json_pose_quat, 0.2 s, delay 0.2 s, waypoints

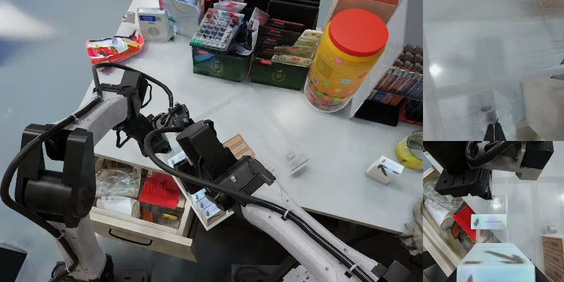R 249 3 168, 47 34 -81, 56 -83 -2, 55. L 333 81 44, -7 -45 -89, -86 -42 28, 0. Camera -21 -42 860, 42 1 -91, 2 -100 0
{"right": {"position": [0.249, 0.003, 0.168], "rotation": [0.099, -0.912, -0.273, -0.289], "gripper": 0.055}, "left": {"position": [0.333, 0.081, 0.044], "rotation": [0.220, 0.838, -0.492, 0.086], "gripper": 0.000}}

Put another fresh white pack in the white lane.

{"right": {"position": [0.249, 0.007, 0.147], "rotation": [0.088, -0.915, -0.263, -0.293], "gripper": 0.042}, "left": {"position": [0.329, 0.096, 0.019], "rotation": [0.188, 0.844, -0.499, 0.048]}}
